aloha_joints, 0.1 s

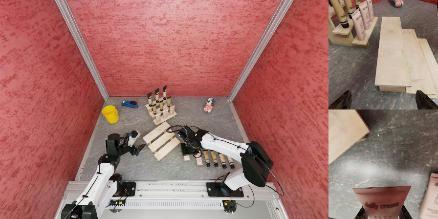R joints 46 89 56 -50 -2 38, 196 -98 69, 6 12 -99, 12 -99 -11, 38. L joints -2 44 15 -5 39 24, 246 190 130, 62 -65 -44, -72 -69 1, 81. Camera -120 50 894, 63 -1 -78, 0 -100 1
[-0.035, 0.773, 0.267, -0.082, 0.687, 0.418, 0.85, 0.796, 1.553, 0.983, -0.866, -0.030, 0.664, 0.40]

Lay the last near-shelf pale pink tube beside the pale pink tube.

[0.032, 0.984, 0.412, -0.025, 0.806, 0.487, 0.86, 0.705, 1.718, 1.075, -1.049, -0.130, 0.658, 0.35]
